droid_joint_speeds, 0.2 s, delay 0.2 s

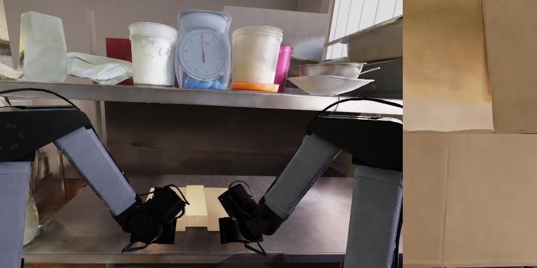R joints 43 94 27 17 34 28, 300 -153 16, 77 -4 -64, 0 -100 6, 76. L joints -53 100 37 7 -40 -39, 297 102 19, 78 4 -63, 0 -100 -7, 76. Camera -235 0 441, 98 -5 -20, -4 -100 4

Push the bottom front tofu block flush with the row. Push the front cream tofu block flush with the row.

[0.01, -0.01, -0.02, -0.04, 0.01, 0.00, 0.17, -0.01, -0.01, -0.02, -0.05, 0.00, 0.01, 0.17]
